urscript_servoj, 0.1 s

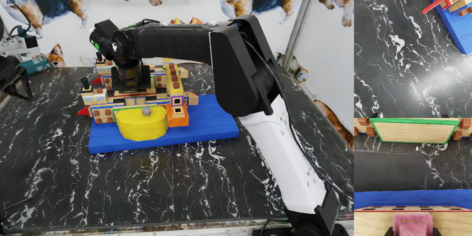R joints 47 130 118 -49 23 39, 419 61 111, 57 7 -82, 8 -100 -3, 31. L joints 8 88 87 -79 11 35, 297 310 192, 19 -18 -97, -47 -88 7, 51. Camera -158 -35 505, 74 -4 -67, -6 -100 0
servoj([0.8138, 2.2747, 2.0589, -0.8607, 0.3937, 0.6778]) # right
rq_move(170) # right
servoj([0.1443, 1.5371, 1.5111, -1.3797, 0.1996, 0.6054]) # left
rq_move(116) # left

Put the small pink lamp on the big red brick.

servoj([0.8228, 2.3675, 2.1581, -1.0085, 0.3928, 0.6836]) # right
rq_move(255) # right
rq_move(113) # left
